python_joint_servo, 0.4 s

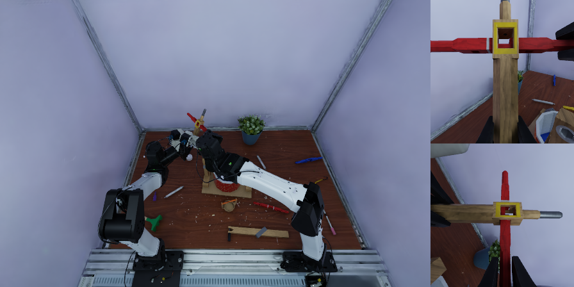R joints 57 115 110 -16 46 -50, 403 98 343, 96 15 -23, 27 -39 88, 18. L joints -2 93 49 45 48 3, 431 172 272, 65 -76 3, -76 -65 -6, 24. Camera -104 50 895, 64 3 -77, 1 -100 -3
right.servo_j([0.997, 1.998, 1.927, -0.272, 0.810, -0.868])
right.gripper.move(0.018)
left.servo_j([-0.029, 1.620, 0.859, 0.783, 0.840, 0.047])
left.gripper.move(0.024)

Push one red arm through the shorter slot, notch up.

right.servo_j([1.001, 2.002, 1.926, -0.260, 0.825, -0.872])
right.gripper.move(0.020)
left.gripper.move(0.000)
